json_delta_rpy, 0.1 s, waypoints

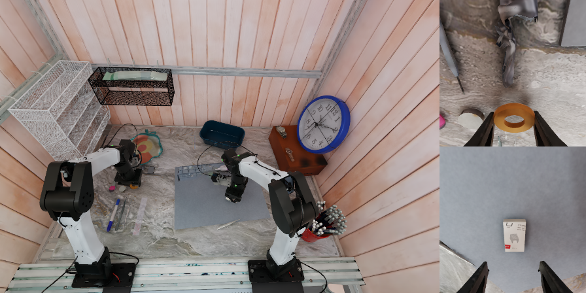R 284 -175 55, -1 -1 -100, 91 -42 -1, 58. L 355 291 24, 2 0 -100, -3 -100 0, 43. Camera -105 -59 853, 64 -5 -77, -3 -100 4

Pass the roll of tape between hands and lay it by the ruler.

{"right": {"position": {"x": -0.2, "y": -0.1, "z": -0.8}, "rotation": {"roll": -0.3, "pitch": -0.1, "yaw": 0.0}}, "left": {"position": {"x": -10.4, "y": 1.0, "z": -8.1}, "rotation": {"roll": 0.1, "pitch": 1.8, "yaw": 1.2}, "grip": 0.40}}
